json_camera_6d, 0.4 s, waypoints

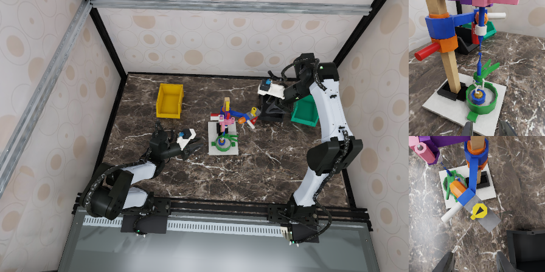R 250 -114 855, -52 29 80, 21 -87 45, 40. L -21 26 930, 89 -25 38, 41 81 -43, 26. Camera 978, 0 -47 -89
{"right": {"position": [0.250, -0.114, 0.855], "rotation": [-0.827, -0.405, -0.391, 0.210, -0.866, 0.454], "gripper": 0.040}, "left": {"position": [-0.021, 0.026, 0.930], "rotation": [0.201, -0.537, -0.819, 0.405, 0.807, -0.430], "gripper": 0.026}}

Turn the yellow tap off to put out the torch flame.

{"right": {"position": [0.250, -0.115, 0.857], "rotation": [-0.825, -0.411, -0.387, 0.212, -0.861, 0.463], "gripper": 0.040}, "left": {"position": [-0.022, 0.025, 0.930], "rotation": [0.201, -0.537, -0.819, 0.406, 0.807, -0.429], "gripper": 0.026}}
